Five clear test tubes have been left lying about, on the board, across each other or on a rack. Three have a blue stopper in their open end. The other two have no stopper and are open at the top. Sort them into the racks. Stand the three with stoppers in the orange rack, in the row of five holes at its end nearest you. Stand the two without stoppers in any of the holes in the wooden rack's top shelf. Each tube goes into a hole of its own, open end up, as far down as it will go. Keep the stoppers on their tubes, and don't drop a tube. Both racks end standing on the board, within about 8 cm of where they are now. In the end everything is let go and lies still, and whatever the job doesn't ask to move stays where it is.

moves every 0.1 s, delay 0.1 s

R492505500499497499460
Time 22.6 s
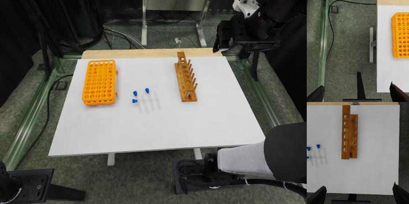C556 R557568341495590543600501508092 L381568329499590544600497508092

R485510500498494498460
R477515501497487496464
R474516501497482494481
R473517501496479492491
R473519501496477491500
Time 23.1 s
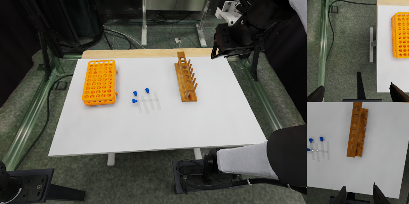C556 R547575340492593536597499525035 L381568329499590544600497508092

R472521503496476490500
R472522503495476490500
R472521502495476490500
R472521502495476490500
R472522502495475491500
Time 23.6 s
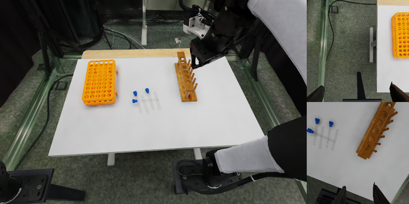C556 R535583341492596526583492556035 L381568329499590544600497508092

R472522503495475491500
R471523502495475491500
R470524502495475491500
R470524502495475491500
R471525502495475491500
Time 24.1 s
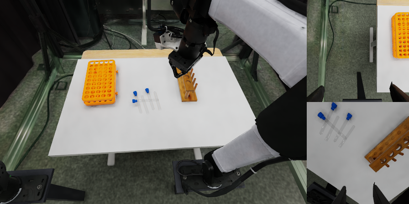C556 R522593341496599515559490580035 L381568329499590544600497508092

R470525503496475491500
R470525503496474491500
R470525504496474491500
R469524505496474492500
R468522507497475493500
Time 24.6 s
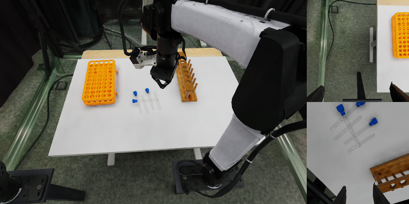C556 R511606340505600504528495596035 L381568329499590544600497508092

R467520509498475494500
R467520510498474494500
R468519510498476495500
R476512509499482497500
R480510508501488499500
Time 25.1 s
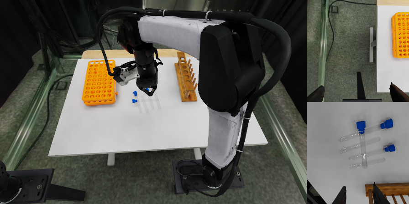C556 R500617341514599498499502600035 L381568329499590544600497508092

R482509508502492500500
R482510508502494501500
R485508506502496500500
R488506506502497501500
R491506505502498501500
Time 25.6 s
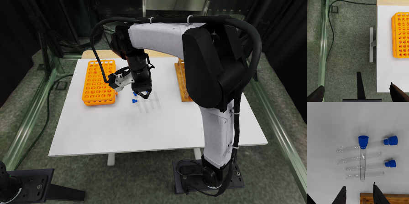C556 R497621342515599499493502600035 L381568329499590544600497508092

R493507505
R495509502
R496511500
R498513499
R498511499
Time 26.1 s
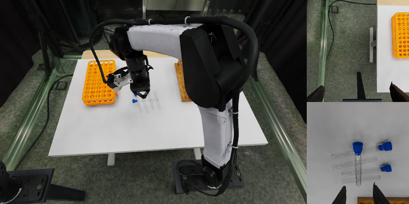C556 R495624344513599502492499600035 L381568329499590544600497508092

R498508498
R498505499
R498505499
R498505499
R498505499
R499504498
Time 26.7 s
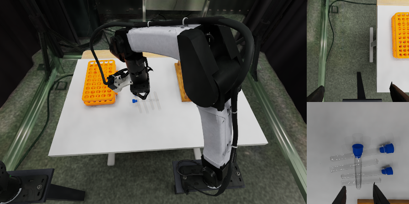C556 R495625343513599501492500600035 L381568329499590544600497508092

R499502499
hold
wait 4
R499507502
R498514503501499500500
R500514501
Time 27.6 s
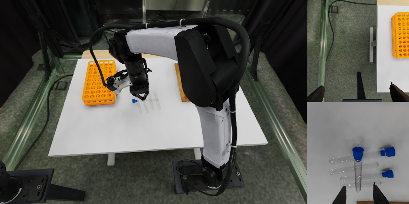C556 R494627344513599503491499600035 L381568329499590544600497508092

R503514498
R502512499
R502512499
R502510498
R502508498
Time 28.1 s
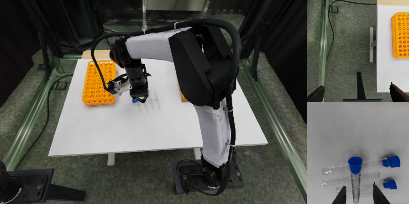C556 R494633344514599502490499599035 L381568329499590544600497508092

R502508499
R502509499
R502509498
R502507498
R502504499
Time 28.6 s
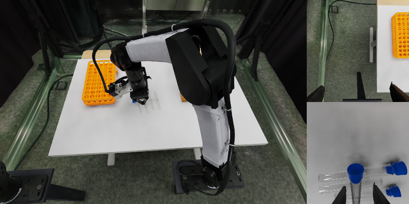C556 R494635344514599502490499599035 L381568329499590544600497508092

R502503499
R502503499500501500485
R502503499500501500485
R503502497499501499493
R503502496
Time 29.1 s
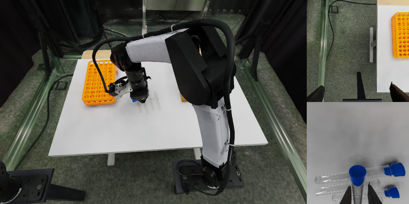C556 R494635345514599504490498599021 L381568329499590544600497508092

R503502496
R502502497
R502502497499500499480
R502502497499500500480
R502502497499500500489
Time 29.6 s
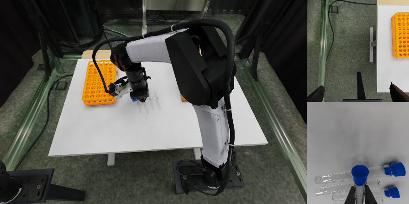C556 R494635345514599504490498599012 L381568329499590544600497508092

R502502497498500499490
R502502497498501499490
R502502497
R501502498
R501502498
R501502498
R501502498
R501502498
R501502498
R501502498
R501492497
R501482497
R496475500504504506490
R486468508512508514490
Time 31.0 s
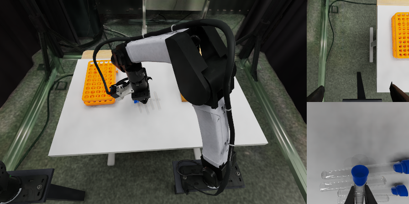C556 R496635342517598500490502599012 L381568329499590544600497508092

R483463509516512520490
R484463505515514522490
R484469502513514523490
R485474500511514523490
R486476499510513523490
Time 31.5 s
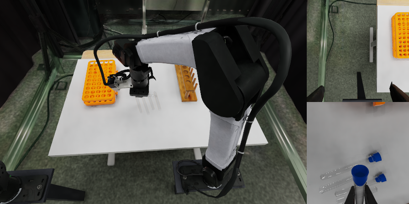C556 R491627346494598521506480598012 L381568329499590544600497508092

R485474500509512524490
R486473500509512525490
R486474501508512526490
R487474500506511526490
R487474500505510526490
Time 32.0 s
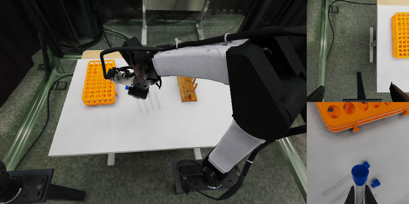C556 R486622346469588537526470592012 L381568329499590544600497508092

R487473500505508527490
R487472499505507528490
R488473499503505528490
R489473499502505528490
R490473500502503528490
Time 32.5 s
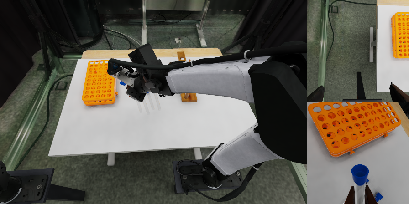C556 R480617346446569547541473587012 L381568329499590544600497508092

R490473499501502528490
R490473499501500528490
R489473498500499528490
R489473497500497528490
R488474497499495528490
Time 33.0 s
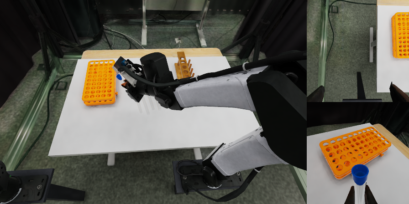C556 R474609346425542552549483585012 L381568329499590544600497508092

R484477496498493526490
R481481494496491524490
R474482494495492517490
R469483493495494511490
R475482497497496508490
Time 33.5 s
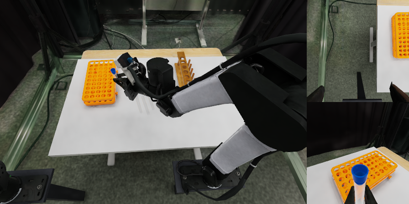C556 R467605344413522545545496589012 L381568329499590544600497508092

R474479502501498508490
R477484506502501507490
R478490505501501505490
R486492508501502505490
R491490510502502505490
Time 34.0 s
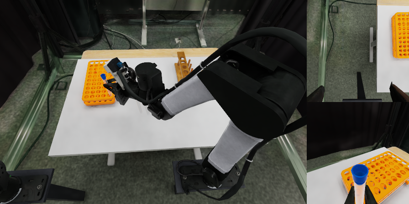C556 R460607342411521541542499591012 L381568329499590544600497508092

R493490509502502505490
R494491508502502505490
R494491507502502504490
R495495506501501503490
R496495506501501504490
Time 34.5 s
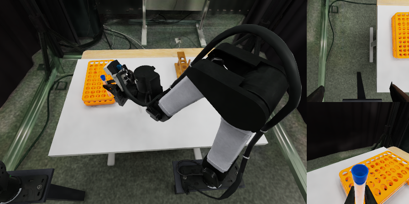C556 R459610343412519542543498590012 L381568329499590544600497508092

R496494505502501504490
R497493504501501503490
R497492504
R498491504
R498491504
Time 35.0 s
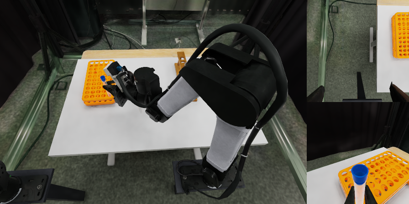C556 R458610344411518543543498590012 L381568329499590544600497508092

R498491504
R498491504
R497491503
R497491503
R497492503
R498493502
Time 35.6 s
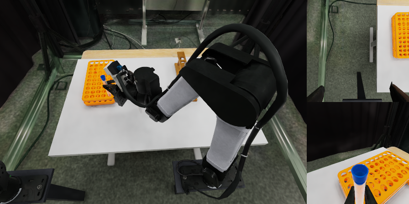C556 R458610344412517543544499590012 L381568329499590544600497508092

R498495501
R499497500
R499497500
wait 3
R502500502
R504501504
R504502504
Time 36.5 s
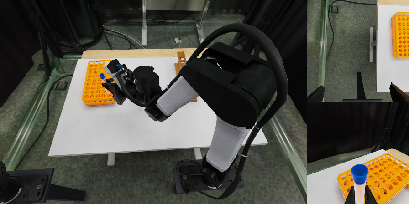C556 R458608345411516544544498590012 L381568329499590544600497508092

R503505504
R502507503
R502510503
R502514503
R502517503
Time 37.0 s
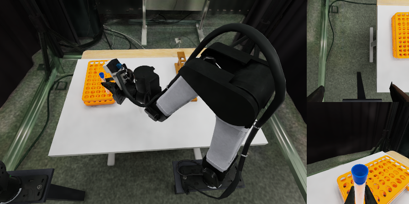C556 R457608345411514544544498590012 L381568329499590544600497508092

R503518503
R503517503
R503518502498500498490
R504518502
R504519501498500498490
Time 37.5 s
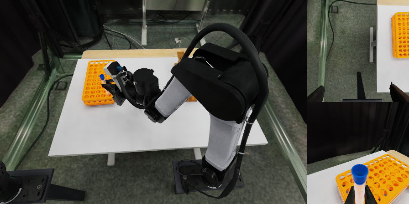C556 R457611345411513544544498590012 L381568329499590544600497508092

R504520501497500497490
R505521501497500497490
R505520501497500497490
R505521500498500497490
R505521500498500497490
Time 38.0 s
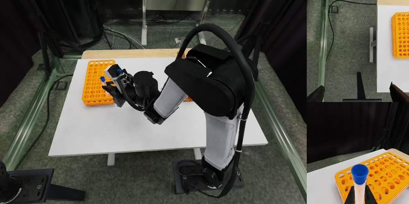C556 R457613346411513544544498590012 L381568329499590544600497508092

R506522500497500497490
R506522500497500497490
R506522500497500497490
R506523499497500497490
R506520499497500497490
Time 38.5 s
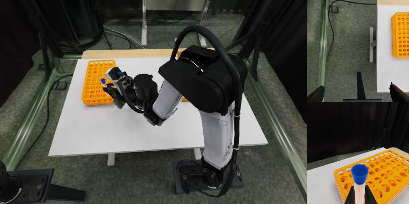C556 R457617346411513544544497590012 L381568329499590543600497508092

R506517499497500497490
R506515499497500497490
R506514499497500497490
R506514499497500497490
R506512499498500498490
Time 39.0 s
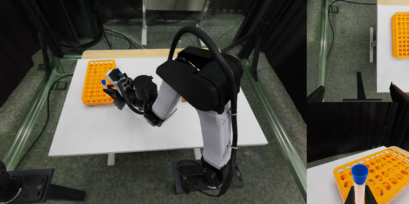C556 R457618346411514544544498590012 L381568329499590543600497508092

R506510499
R504508498
R502504498
R501502499
hold
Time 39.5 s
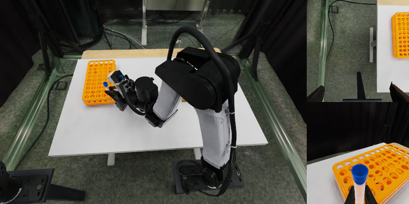C556 R458621346411515544544499590012 L381568329499590543600497508092

hold
R501501500500500499519
R500501500500500499519
R500500500500500499514
hold
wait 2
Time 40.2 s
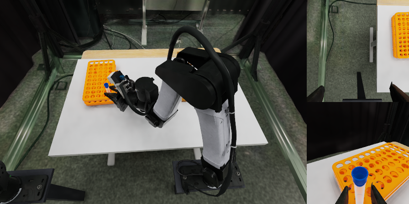C556 R458621346412516544544499590029 L381568329499590543600497508092

R510488495
R520477489
R525471488500502500500
R524469490500505501500
R525481489496510497500
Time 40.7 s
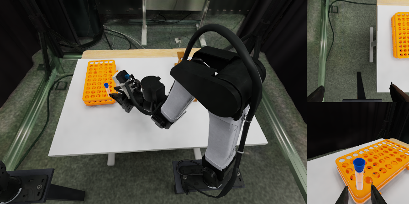C556 R466617341413521544545500589029 L381568329499590543600497508092

R528490489492515494500
R529491492491519494500
R528491494492521494500
R528495495491523494500
R528497495491524494500
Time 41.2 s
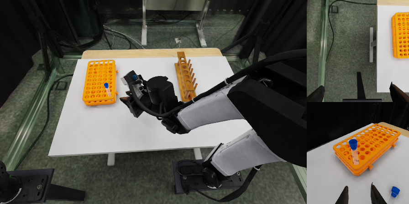C556 R478618335427541555562505579029 L381568329499590543600497508092

R529498495491525494500
R530498495491525494500
R530497496492525494500
R527493499493525495500
R524488501494525496500
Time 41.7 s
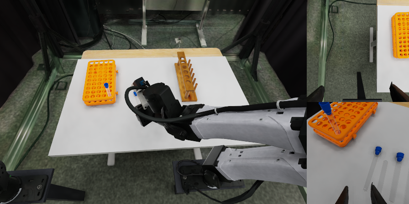C556 R493625328454565560581503559029 L381568329499590543600497508092

R521483504496525498500
R511479507500519502500
R508482508501517503500
R508486506500515501500
R508489505499515500500
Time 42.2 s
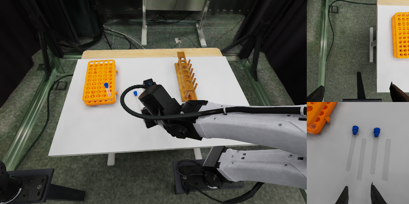C556 R502627326475575561592499540029 L381568329499590543600497508092

R502487506501511502500
R496489509503508504500
R493492510504505503500
R493495510504503503500
R493495511504503503500
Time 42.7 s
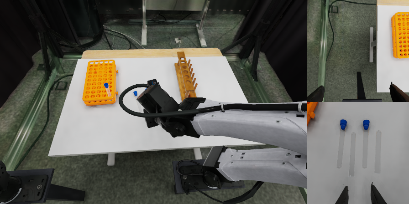C556 R504628327480577561595499532029 L381568329499590543600497508092

R495497510504503503500
R496501508503502501500
R498500507502502501500
R501500505
R500498505502502501500
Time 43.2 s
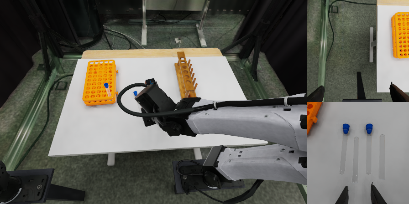C556 R502628328479576562595500532029 L381568329499590543600497508092

R500498504
R500498503
R500498503
R501499502
R501499502
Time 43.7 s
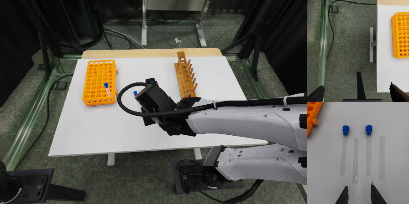C556 R502628329478575563595501532029 L381568329499590543600497508092

R502499502
R502500501
hold
hold
hold
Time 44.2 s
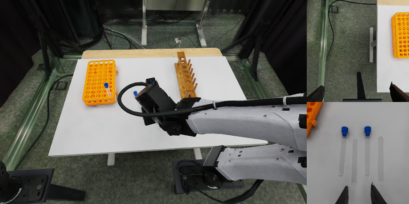C556 R502628329479574564595500531029 L381568329499590543600497508092

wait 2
R495501498
R491502496
R492507499
R493508502501500500500
R495512504
